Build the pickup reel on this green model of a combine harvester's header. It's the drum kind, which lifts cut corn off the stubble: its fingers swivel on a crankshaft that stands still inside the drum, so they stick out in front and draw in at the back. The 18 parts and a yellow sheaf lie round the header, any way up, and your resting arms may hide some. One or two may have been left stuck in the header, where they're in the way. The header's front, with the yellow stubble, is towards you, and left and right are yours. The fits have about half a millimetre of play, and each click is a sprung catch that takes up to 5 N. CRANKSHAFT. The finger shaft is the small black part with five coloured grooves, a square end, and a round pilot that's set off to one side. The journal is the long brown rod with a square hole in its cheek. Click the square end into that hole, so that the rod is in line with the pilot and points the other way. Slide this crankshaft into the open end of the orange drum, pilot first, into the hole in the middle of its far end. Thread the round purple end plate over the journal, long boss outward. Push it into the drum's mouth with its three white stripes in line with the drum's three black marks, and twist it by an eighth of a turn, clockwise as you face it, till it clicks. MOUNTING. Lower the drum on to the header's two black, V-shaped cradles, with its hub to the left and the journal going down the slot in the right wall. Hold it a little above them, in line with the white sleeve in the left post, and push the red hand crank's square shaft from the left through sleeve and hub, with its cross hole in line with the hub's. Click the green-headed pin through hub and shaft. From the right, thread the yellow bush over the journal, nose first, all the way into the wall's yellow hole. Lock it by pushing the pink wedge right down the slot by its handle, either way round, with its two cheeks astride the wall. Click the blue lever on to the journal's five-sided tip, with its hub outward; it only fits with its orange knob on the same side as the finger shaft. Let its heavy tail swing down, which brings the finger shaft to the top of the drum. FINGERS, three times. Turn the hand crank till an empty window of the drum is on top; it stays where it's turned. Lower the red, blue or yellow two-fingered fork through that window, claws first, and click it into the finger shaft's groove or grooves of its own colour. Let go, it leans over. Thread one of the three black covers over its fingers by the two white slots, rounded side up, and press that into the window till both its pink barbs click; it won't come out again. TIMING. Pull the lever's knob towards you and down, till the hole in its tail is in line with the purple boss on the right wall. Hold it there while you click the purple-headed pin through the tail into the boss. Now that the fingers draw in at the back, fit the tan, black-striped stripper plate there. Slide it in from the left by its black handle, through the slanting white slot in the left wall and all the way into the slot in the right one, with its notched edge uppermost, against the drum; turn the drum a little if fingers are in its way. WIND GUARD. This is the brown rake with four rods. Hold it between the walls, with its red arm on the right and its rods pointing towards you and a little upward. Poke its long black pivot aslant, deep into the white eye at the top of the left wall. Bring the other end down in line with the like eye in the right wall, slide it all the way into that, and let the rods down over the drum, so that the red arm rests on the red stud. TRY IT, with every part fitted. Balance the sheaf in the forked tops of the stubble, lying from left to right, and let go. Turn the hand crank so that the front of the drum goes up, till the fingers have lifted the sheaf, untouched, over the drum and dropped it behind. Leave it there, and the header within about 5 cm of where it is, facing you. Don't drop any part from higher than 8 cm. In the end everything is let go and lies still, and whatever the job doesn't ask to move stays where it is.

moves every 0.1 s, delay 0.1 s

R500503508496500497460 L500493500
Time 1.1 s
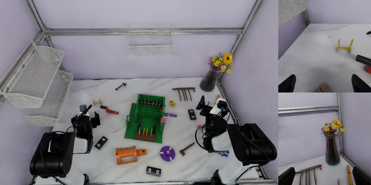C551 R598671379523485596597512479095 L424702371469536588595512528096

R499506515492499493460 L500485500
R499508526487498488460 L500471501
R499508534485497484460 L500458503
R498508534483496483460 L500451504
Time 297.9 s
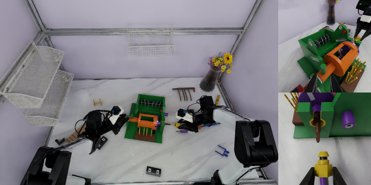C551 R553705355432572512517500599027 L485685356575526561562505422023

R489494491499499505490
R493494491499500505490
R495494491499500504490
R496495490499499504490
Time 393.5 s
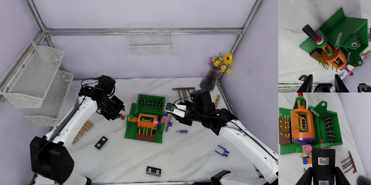C551 R539672355457573553524453585035 L477675356539589522560457567038

R477501505503509485490 L492518507490490484500
R474495506505507487490 L492518505490491486500
R471494503508507488490 L488516506490490485500
R472495500509508488490 L489516505490491485500
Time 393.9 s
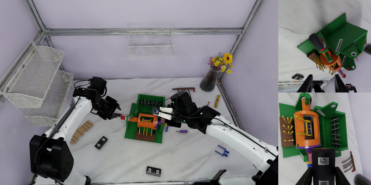C551 R530674354469577555519448583035 L473678359547585522548454575038

R470494499510507489490 L489517503490491484500
R468493497511506490490 L488517503490491484500
R469493495513506490490 L489515502491491484500
R468493493514506491490 L489514502492491484500
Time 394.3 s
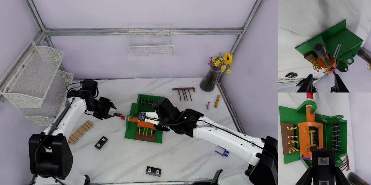C551 R518675350477576562513440579035 L467681361555580523533453582038

R470503492513506492490 L490515502492491484500
R477510495512506494490 L493516502492492484500
R486509500511506497490 L498514501493495487500
R493511505509505500490 L504513501494497490500
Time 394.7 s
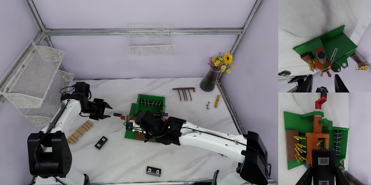C551 R509678345483571568507432573035 L462684363561575526520453586038

R498514507507505501490 L508512500495499492500
R499517506505504500490 L509513499496500494500
R497515506504503500490 L508513497495500495500
R497512507504502501490 L506511496495500495500
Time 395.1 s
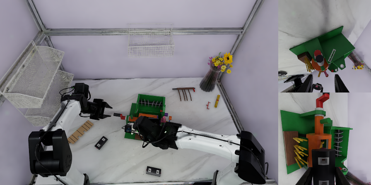C551 R509683346485569571508430571035 L462685364562573528517452586038

R497510506503502501490 L506510495495500495500
R498509506503502501490 L506510495495501496500
R498508508503502500490 L505510494495501496500
R499509510503502500490 L505509494495501496500
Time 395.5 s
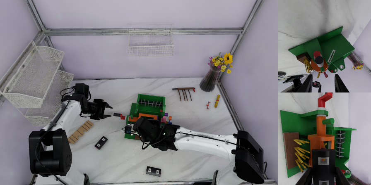C551 R509686346484569571510429570035 L463685364563572528516452586038

R500509510 L505508494495501496500
R500507509 L503505496496500497500
R500505508 L502502498
R499503506
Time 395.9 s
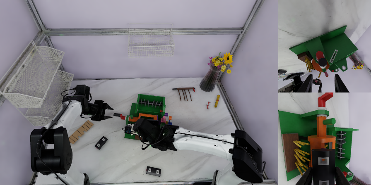C551 R508687347484568572510429570035 L464687363565571525515455588038

R500504505
R501504505
R501504505
R501503504
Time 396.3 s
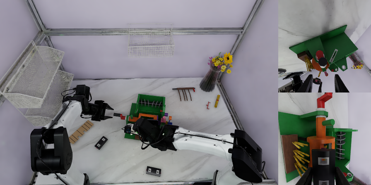C551 R508688348484568572510429569035 L464687363566571525515455588038

R501502503
R501500502
hold
hold
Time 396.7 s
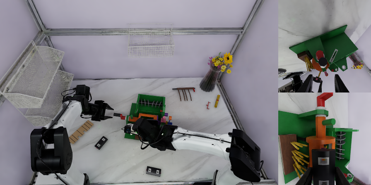C551 R508688348485567573510428569035 L464687363566571525515455588038

hold
hold
R502503500
R503506501499501499490
R503506501
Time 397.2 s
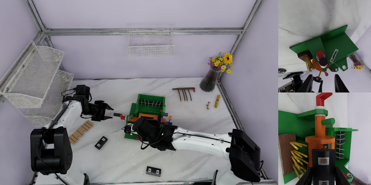C551 R509689349486567573510428568035 L464687363566571525515456588038

R502504501
R502504502
R502505504
R501505505
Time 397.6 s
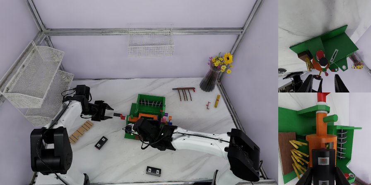C551 R510690349487567573510428568035 L464687363566571525515456588038

R500505505
R499507504
R499507504
R498505504
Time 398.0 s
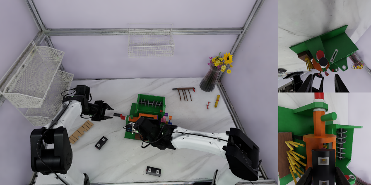C551 R510691352488566574511427568035 L464687363566571525515456588038

R496503503499498501490
R496501502496498502490
R496500501493498502490
R496498502487498503490
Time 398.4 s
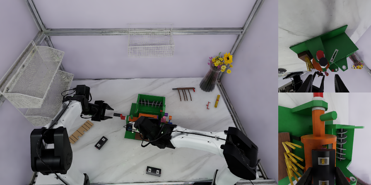C551 R510692353487567573511428568035 L464687363566571525515456588038

R496495503482498504490
R497494503478498505490
R498497501476498505490
R498500496474497504490
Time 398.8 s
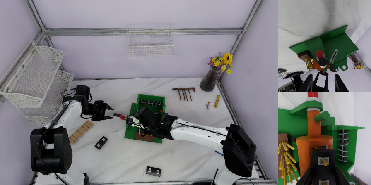C551 R511690357485577562514439578035 L464687363566571525515456588038

R497502492473496504490
R497502491472497504490
R498502490472497505490
R498502490472497505490
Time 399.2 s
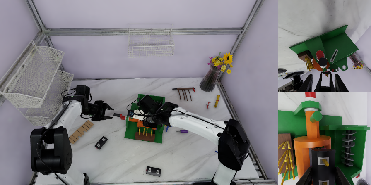C551 R511690360484587547515455588035 L464687363566571525515456588038

R499502488471497505490
R498501487475497504490
R498500485478496504490
R498499482483496503490
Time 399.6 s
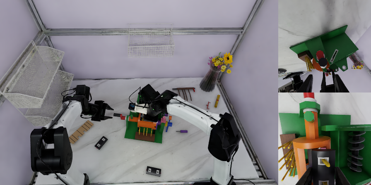C551 R511691362480594527518476596035 L464687363566571525515456589038

R498499483488496502490
R497498485491497502490
R497497487493497502490
R497497488494498502490
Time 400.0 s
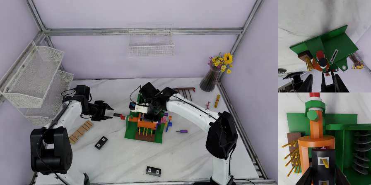C551 R511691360479595521517482597035 L464687363566571525515456589038

R497497489494498501490
R497498491495498501490
R497498495497499501490
R498499497
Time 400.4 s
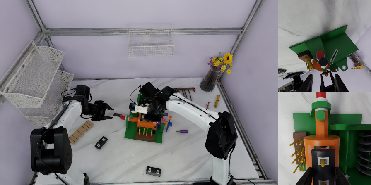C551 R511690358478596516516487598035 L464687363566571525515456589038

hold
hold
R499499502
R499499502
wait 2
R498501502 L507504502
R497502502501499500490 L513508504
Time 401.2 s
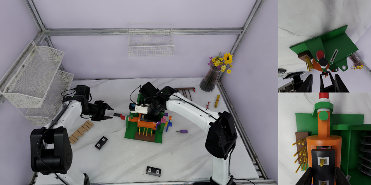C551 R511690357478596515515488598035 L464687363566571524515456589038

R497502502 L513508505
R499503502 L511509507
R501502502500500500490 L508507509503499500500
R501503501 L507506509503499500500
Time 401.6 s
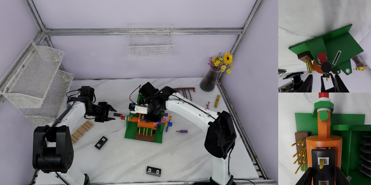C551 R510691358478596515515488598035 L468691363566572522516458589038

R501503501 L508505509503499500500
R500504500 L507504509503499500500
R501505500 L506504508503499500500
R500505500 L504503507
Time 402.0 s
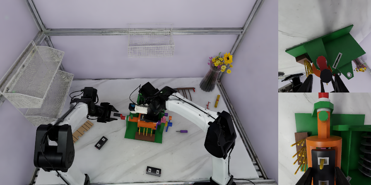C551 R510691358478596515515488598035 L471693364566572523516457589038

R500504500 L504503507
R499504500 L505502507
R500504500 L505501506
R500504500 L503500505
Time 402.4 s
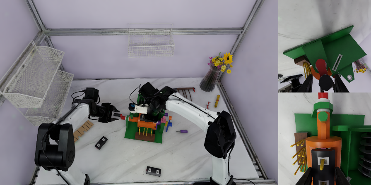C551 R510691358478596515515488598035 L472695365566572523515457589038

R500502500 L501499505
R500502500 L500499505
R500502500 L500499504
R500502500 L501499504
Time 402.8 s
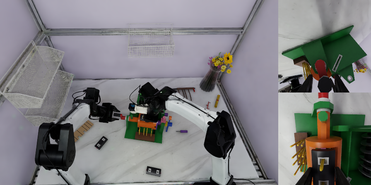C551 R510691358478596515515488598035 L472695365566572524515457589038

R500502500 L500498503
R500502500 L500499502
R500502500
R500502500
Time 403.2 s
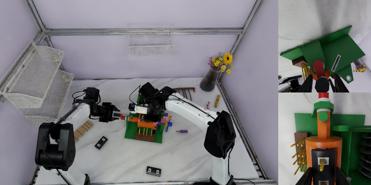C551 R510691358478596515515488598035 L472695366566571525515455588038

R500502500
R499502500
R500502500
R500502499
R500502499
hold
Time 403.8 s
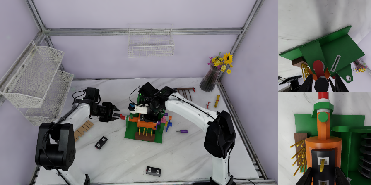C551 R510692358478596515515488598035 L472695366566571525515455588038

hold
hold
R501502501 L500500500500500500462
R502502503 L500500500500500500462
R502504502 L500500500500500500483
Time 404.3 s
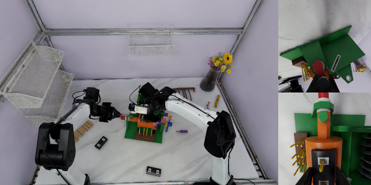C551 R510692358478596515515488598035 L472695366566571525515456588017

R502507499 L500500501500500500484
R502508499 L500500500500500500484
R502508499
R501504500
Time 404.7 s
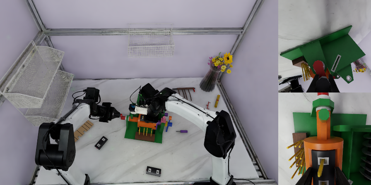C551 R510694358478596515515488598035 L472695366566571525515456588017

R501502499
R501501498
R502502498499500498490
R503503498
R504503498
R504503498
R503503498
R503503498
R503503498
R503503498
R503503498
R503502498
R504502499
R503502499
R503502498
R503502498
R503502499
R502502499
R502502499
R502502499
R500497500500500500490
R497493500501499501490
R496490501501499502514
R495488502502500503508
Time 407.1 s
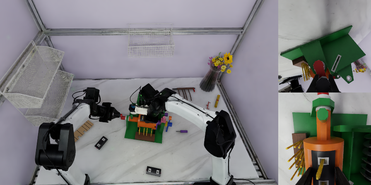C551 R510694358478596515515488598036 L472695366566571525515456588017

R498490501501500501507
R500493500500500500500
R500488500
R500484500
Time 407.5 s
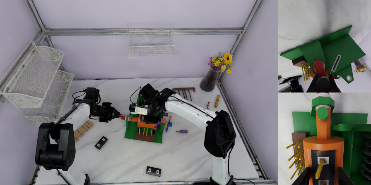C551 R511695358479597515515488598044 L472695366566571525515456588017

R499484500
R496483502
R494483504503500503474
R494484504503500504474
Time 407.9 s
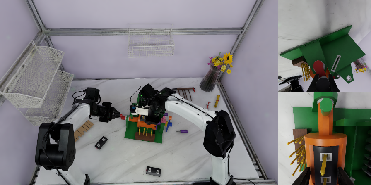C551 R512695357482597513515489598040 L472695366566571525515456588017

R493486502502499504483
R493487502502499504483
R493489503502499505483
R493491503502499505490
R493493503502499505490
R493495503501499504490
R495499500500500503490
R497503499499500501490
R497503499
R499506498498500500490
R501509497498500499490
R502511497497500498490
R502513496496500497490
R504515495496500497490
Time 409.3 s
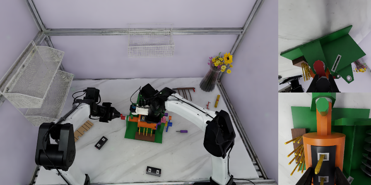C551 R513695358482597514515489598035 L472695366566571525515456588017

R505518494495500496490
R505518494495500495490
R505518494495500496490
R505518494495500496490
R505518494495500496490
R505518494495500496490
R505518494495500496490
R505518494495500496490
R505518494495500496490
R505518494495500496490
R502508497497500498514
R499498499500500500508
R497492501502500502506
R495485503503500504500
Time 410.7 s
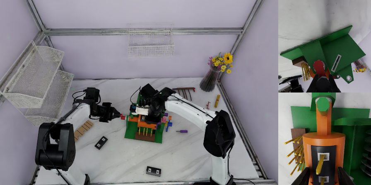C551 R513695358482597514515489598044 L472695366566571525515456589017

R494485503503500504500
R493484502502500504500
R493483502502500504500
R492483502502500505500
R492483502502500505500
R491482503502500505500
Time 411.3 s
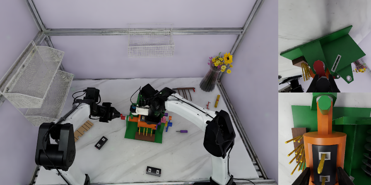C551 R513695357483598513515489598044 L472695366566571525515456589017

R491483503502500505500
R491482503502500505500
R490482505503500506500
R490482505503500506500
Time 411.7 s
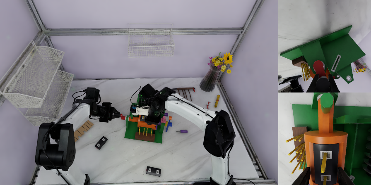C551 R513695357484598513515490598044 L472695366566571525515456588017

R490484504503500506500
R492488503502500505500
R494492501502500504500
R496493501502500503500
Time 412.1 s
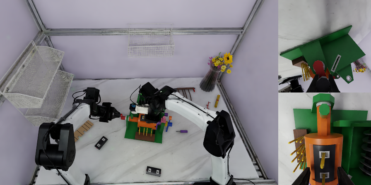C551 R512692358481597513515489598044 L472695366566571525515456588017

R497494501
R498495501
R498495501
R499495500
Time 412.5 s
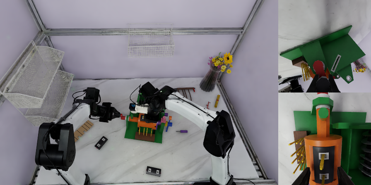C551 R511692358480597514515489598044 L472695366566571525515456588017

R500496499
R501497499
hold
R501502499
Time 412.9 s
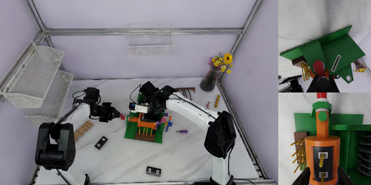C551 R511690358478596516515488598044 L472695366566571525515456588017

R501504499
R501504499
R501504499
R501504499
R501503499
R501503500
R501502500
R501502500
R501502500499500499474
R501502500499500499474
